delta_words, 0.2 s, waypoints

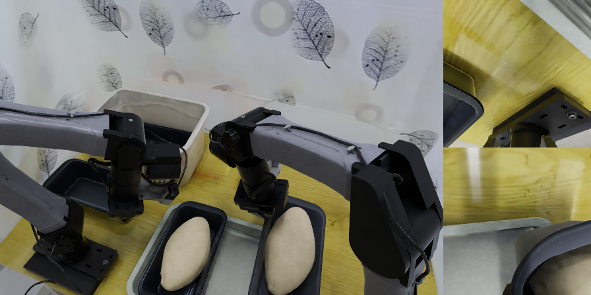R 104 563 357, 29 96 -2, 91 -28 -31, 7. L -224 582 371, -26 97 1, 30 9 -95, 33. Camera 692, 0 70 71, 100 0 0

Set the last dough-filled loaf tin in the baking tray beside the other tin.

R left 28 down 12 near 17 tipnear 4 cw 2 tipright 2 close 7 L left 32 away 26 tipnear 1 cw 12 tipright 2 open 1
